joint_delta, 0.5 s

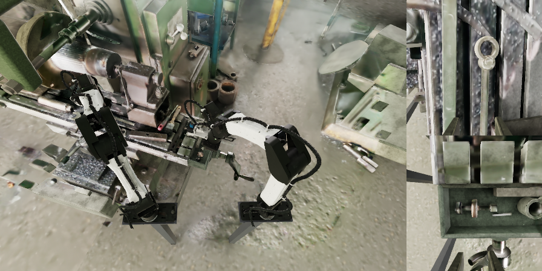R joints 36 96 65 -45 -9 -32, 266 -1 74, 10 28 -96, 94 -35 0, 23. L joints 29 117 94 -42 -1 -43, 427 472 98, 37 22 -90, 90 -33 28, 34. Camera -194 47 901, 53 -3 -85, -2 -100 3

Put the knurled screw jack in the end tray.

R501504508489500500501 L500500500500500500501
